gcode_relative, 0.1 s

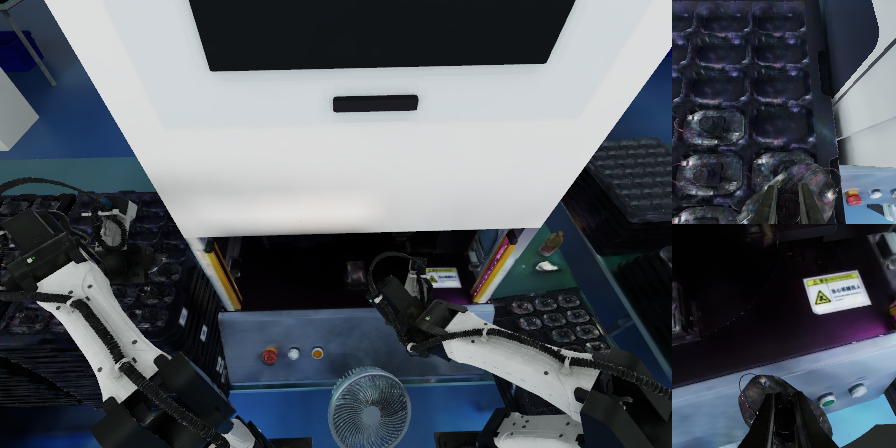R 284 -102 334, 67 -20 -71, -24 -97 5, 13. L 314 433 503, 69 -6 -72, -4 -100 4, 14. Camera -65 72 1045, 63 -1 -77, -3 -100 -1

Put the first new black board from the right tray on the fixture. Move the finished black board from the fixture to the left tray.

T1 G91 G1 X6.5 Y24.9 Z-4.0 A-0.6 B-0.4 C-4.0 S6.3
T2 G91 G1 X7.4 Y3.6 Z-3.5 A-0.3 B0.1 C-1.0 S6.2
